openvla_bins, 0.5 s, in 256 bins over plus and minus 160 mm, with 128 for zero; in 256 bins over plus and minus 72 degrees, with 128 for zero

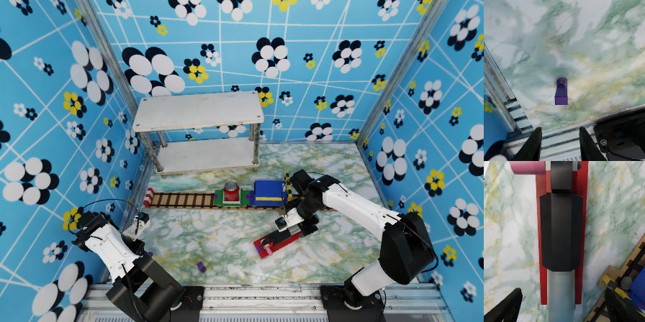R 197 241 826, -23 69 69, -45 -70 55, 88. L -366 314 763, 5 53 85, 94 26 -21, 39. Camera 894, -1 -64 -77

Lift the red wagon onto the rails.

127 129 130 128 128 128 238 128 128 128 128 128 128 104
